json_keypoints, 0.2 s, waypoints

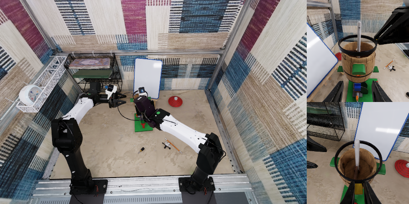R 393 -5 277, 86 22 -47, 25 -97 1, 11. L 443 114 250, 7 -99 -15, -100 -7 -1, 45. Camera -107 -65 902, 62 -1 -78, -2 -100 -1
{"right": {"points": [289.8, -31.4, 333.6, 388.7, 9.9, 277.2, 396.5, -20.4, 277.4]}, "left": {"points": [434.9, 232.6, 268.0, 410.7, 112.1, 249.3, 475.5, 116.5, 249.7]}}

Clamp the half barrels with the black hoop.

{"right": {"points": [288.4, -28.2, 327.6, 388.3, 7.5, 270.5, 393.3, -11.8, 270.7]}, "left": {"points": [434.8, 232.5, 267.8, 410.1, 112.0, 249.2, 475.8, 116.5, 249.6]}}
